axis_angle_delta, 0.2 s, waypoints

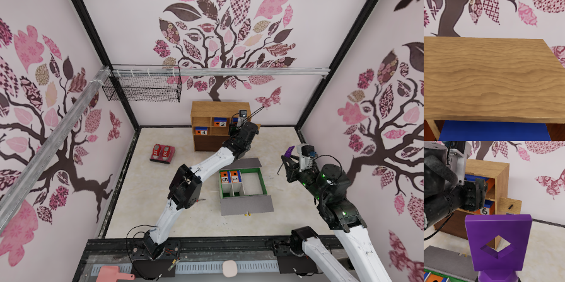R 257 -229 337, 92 31 -21, 32 -95 1, 20. L 512 -82 279, 98 -3 -18, -3 -100 1, 64. Camera -112 77 890, 64 -2 -77, -2 -100 1

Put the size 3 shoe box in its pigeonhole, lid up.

right position: 0.0 0.0 0.0; gripper: 1.5
left position: 1.6 -1.0 -1.4; rotation: 0.45 0.31 -0.84 1.3; gripper: 5.9
